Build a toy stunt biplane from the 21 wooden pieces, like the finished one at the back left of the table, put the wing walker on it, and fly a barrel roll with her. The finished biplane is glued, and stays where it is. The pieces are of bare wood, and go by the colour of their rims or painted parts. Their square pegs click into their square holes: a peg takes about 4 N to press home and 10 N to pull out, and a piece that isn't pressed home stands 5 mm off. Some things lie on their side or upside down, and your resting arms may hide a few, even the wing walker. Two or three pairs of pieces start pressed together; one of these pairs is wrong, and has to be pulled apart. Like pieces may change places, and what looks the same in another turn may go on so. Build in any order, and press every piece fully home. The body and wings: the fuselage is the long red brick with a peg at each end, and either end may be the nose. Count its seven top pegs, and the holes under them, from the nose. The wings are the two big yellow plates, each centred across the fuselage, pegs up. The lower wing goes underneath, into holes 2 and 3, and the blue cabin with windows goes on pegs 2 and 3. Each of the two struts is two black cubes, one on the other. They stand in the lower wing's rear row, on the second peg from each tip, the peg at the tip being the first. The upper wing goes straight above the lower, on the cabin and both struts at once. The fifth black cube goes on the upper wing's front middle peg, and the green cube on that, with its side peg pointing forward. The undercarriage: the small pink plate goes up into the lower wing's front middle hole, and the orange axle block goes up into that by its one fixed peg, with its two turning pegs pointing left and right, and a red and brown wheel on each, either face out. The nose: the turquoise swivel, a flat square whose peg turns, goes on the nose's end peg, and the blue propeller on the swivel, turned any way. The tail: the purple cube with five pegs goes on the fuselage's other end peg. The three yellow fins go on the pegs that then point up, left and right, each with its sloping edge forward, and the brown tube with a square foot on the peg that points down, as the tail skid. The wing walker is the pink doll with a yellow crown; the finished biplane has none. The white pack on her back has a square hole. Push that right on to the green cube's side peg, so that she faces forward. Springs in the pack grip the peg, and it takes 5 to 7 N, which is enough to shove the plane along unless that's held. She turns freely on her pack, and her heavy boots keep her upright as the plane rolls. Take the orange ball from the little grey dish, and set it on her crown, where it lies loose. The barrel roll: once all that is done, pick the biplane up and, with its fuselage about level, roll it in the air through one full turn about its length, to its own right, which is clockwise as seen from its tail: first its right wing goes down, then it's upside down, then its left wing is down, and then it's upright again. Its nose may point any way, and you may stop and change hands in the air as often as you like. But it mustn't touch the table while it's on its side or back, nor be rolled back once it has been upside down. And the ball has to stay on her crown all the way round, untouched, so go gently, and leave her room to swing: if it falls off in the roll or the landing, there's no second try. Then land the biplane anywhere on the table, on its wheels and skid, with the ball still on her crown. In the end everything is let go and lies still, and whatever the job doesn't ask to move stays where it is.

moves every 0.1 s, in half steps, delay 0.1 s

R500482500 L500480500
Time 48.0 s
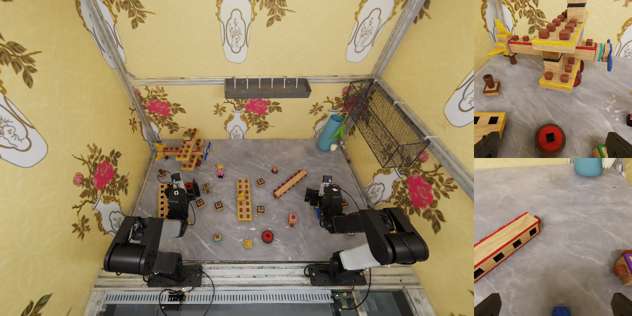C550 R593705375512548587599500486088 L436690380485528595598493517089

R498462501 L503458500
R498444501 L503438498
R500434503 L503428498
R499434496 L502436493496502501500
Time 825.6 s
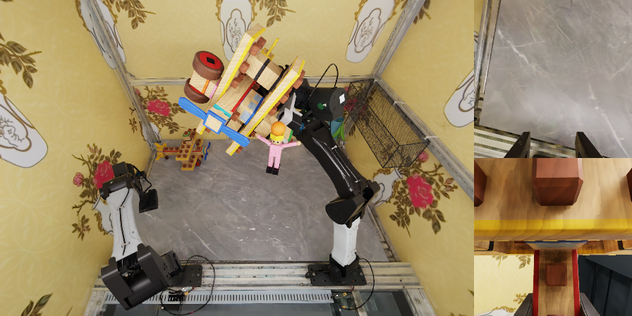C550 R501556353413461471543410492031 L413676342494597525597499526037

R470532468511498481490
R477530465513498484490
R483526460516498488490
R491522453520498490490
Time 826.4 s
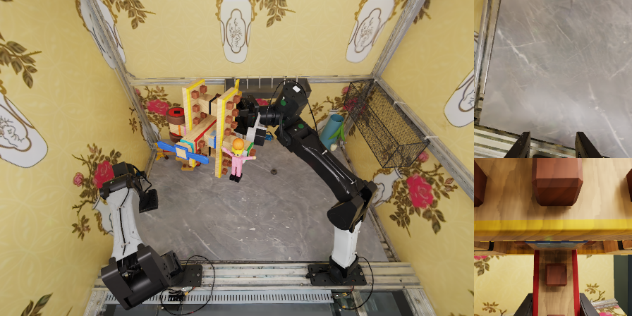C550 R485587361403490478507401513031 L413676342494597525597499526037

R515500448527498499490
R519498450527496499490
R520494448527494499490
R523486446527490499490
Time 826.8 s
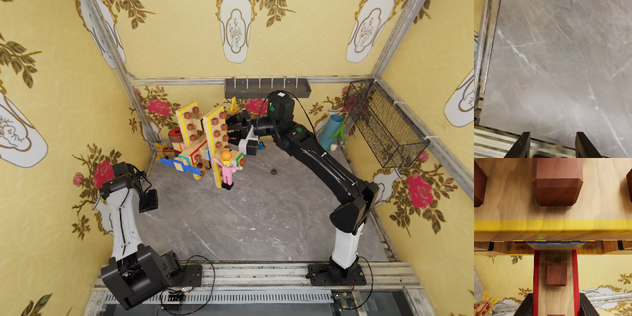C550 R483603363401506486491403521031 L413676342494597525597499526037

R525482442527486502490
R526478436525482503490
R525472435524480504490
R526466436521478507490
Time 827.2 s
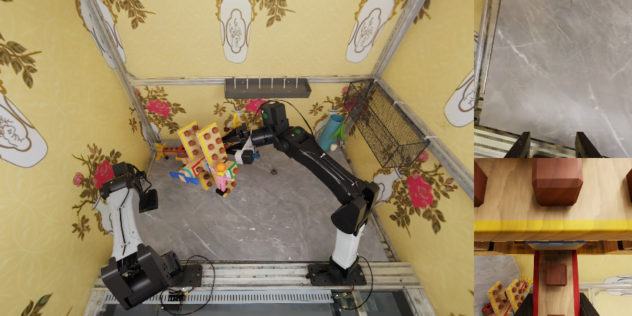C550 R485620364404526492473408529031 L413676342494597525597499526037

R527460441519478511490
R525458442517478512490
R522454444514476514490
R519450447512476516490
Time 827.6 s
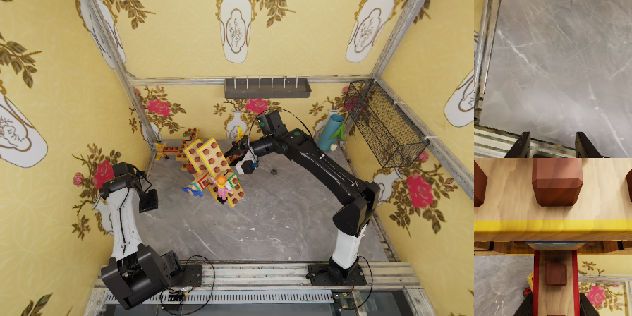C550 R490635362411544493456418537031 L413676342494597525597499526037

R516450449508476517490
R514452450505476519490
R511454453502478519490
R511458456498480520490
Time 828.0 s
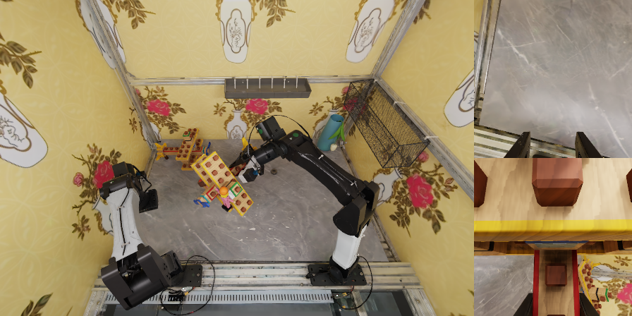C550 R496647359420560490442431544031 L413676342494597525597499526037

R509456460496482521490
R507458464493482523490
R503458465491484525490
R501462466489484524490
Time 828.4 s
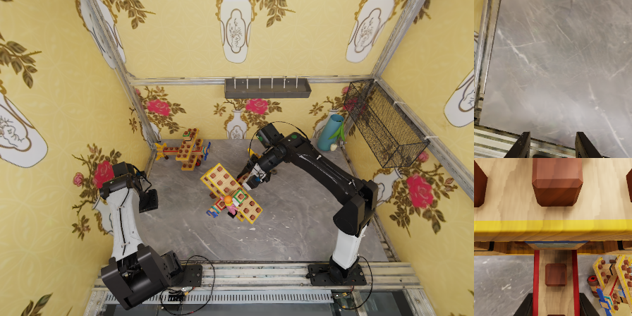C550 R503656356430570486434444550031 L413676342494597525597499526037

R500468467486486524490
R498472468483488524490
R496480470480492523490
R495484471477494523490
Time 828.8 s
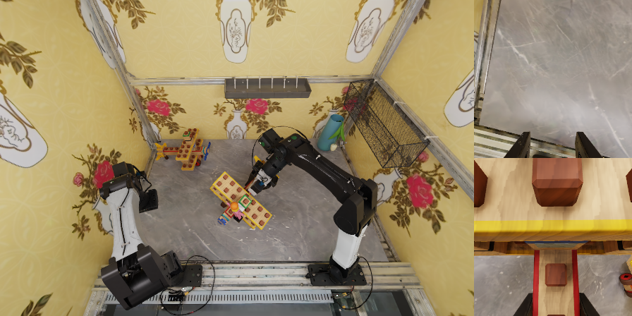C550 R511664353441579480427460555031 L413676342494597525597499526037

R493488472476496521490
R495488474475498523490
R495494474473500521490
R496502472469504519490
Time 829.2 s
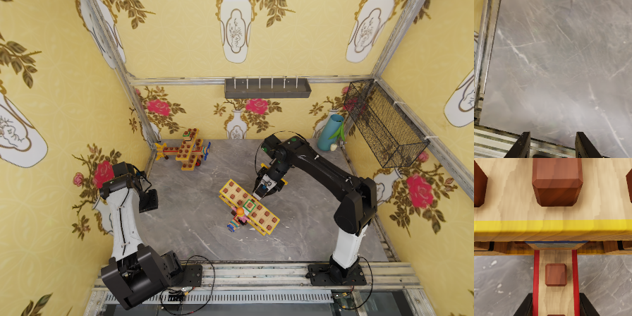C550 R519671350452584474424475560031 L413676342494597525597499526037

R495506474468506518490
R493510472465510517490
R495514471462512517490
R495524474459514519490
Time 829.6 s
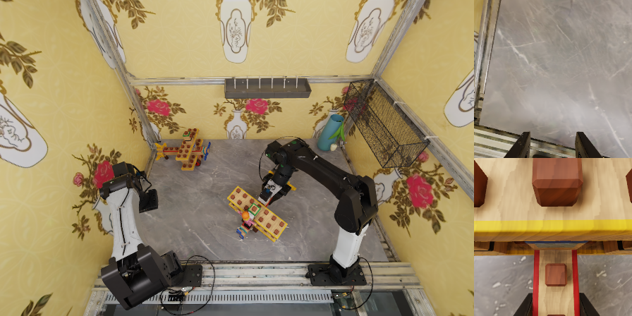C550 R528679346463586465425494565031 L413676342494597525597499526037

R493530475459516522490
R476514483468514528490
R464510487474514535490
R452506494481512543490
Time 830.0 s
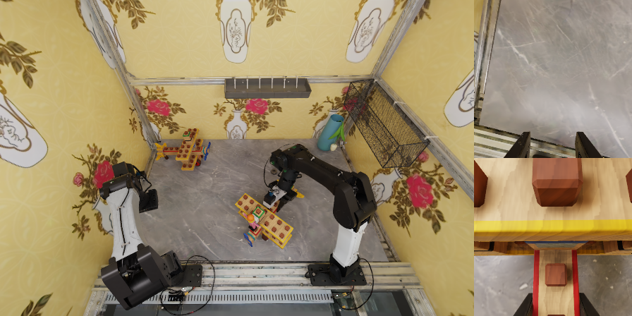C550 R535688343470585457428509569031 L413676342494597525597499526037

R449508497482514548490
R444500501483514549490
R438494506485512552490
R434488504487512554490
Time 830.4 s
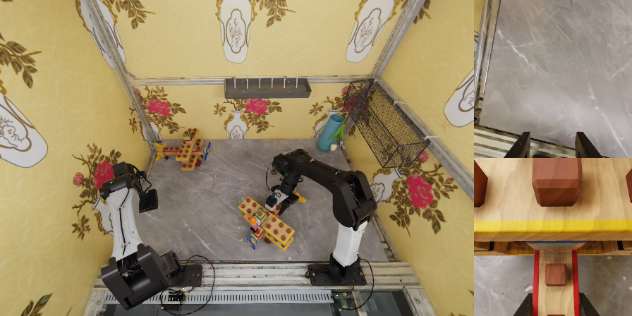C550 R538694343470584455430512570031 L413676342494597525597499526037

R433484502487512554490
R433484499484512554490
R434484504487512551490
R435488505488512550490
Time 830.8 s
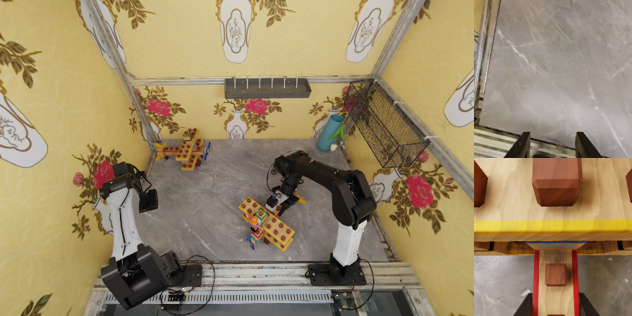C550 R538696342466582453430511571031 L413676342494597525597499526037

R437492507488512550490
R439490510490512546490
R440490512492512545490
R442488513493510543490
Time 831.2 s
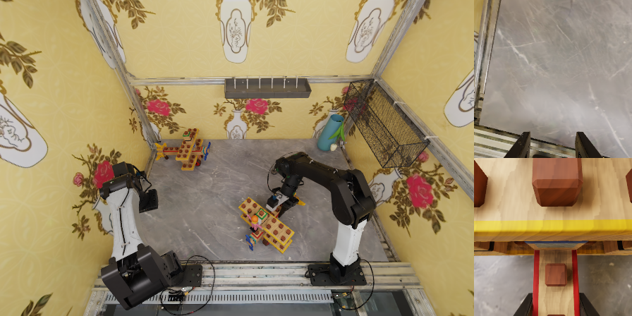C550 R537696342463580452431511571031 L413676342494597525597499526037

R442488513495510542490
R443486515495510542490
R443486515495510542490
R443486515495510539490
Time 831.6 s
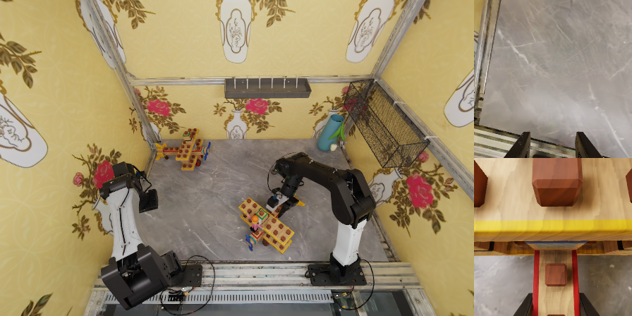C550 R537697341462578451431511571031 L413676342494597525597499526037

R446482515499510537490
R450480517502510534490
R454478516501510530490
R462476507495508527490
